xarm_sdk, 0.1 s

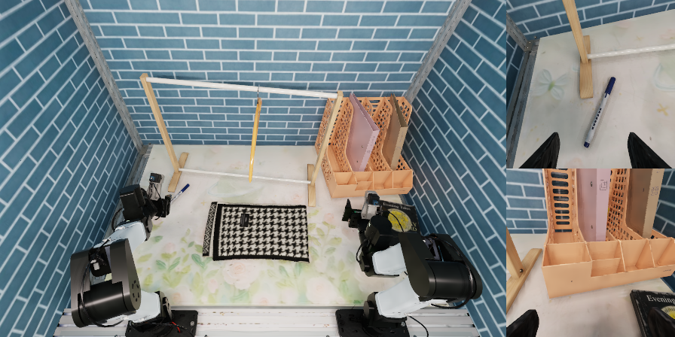R 353 -345 125, 97 -19 -18, -17 -98 9, 92. L 384 374 119, 84 -5 -53, -14 -98 -13, 60. Camera -132 53 881, 65 -1 -76, 0 -100 1
right.set_servo_cartesian([353.3, -344.7, 124.6, 153.3, -78.2, 16.3])
right.set_gripper_position(850)
left.set_servo_cartesian([383.6, 373.8, 118.7, -166.8, -56.8, -19.2])
left.set_gripper_position(558)

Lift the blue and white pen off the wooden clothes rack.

left.set_servo_cartesian([384.1, 376.4, 93.4, -174.1, -40.6, -24.8])
left.set_gripper_position(446)
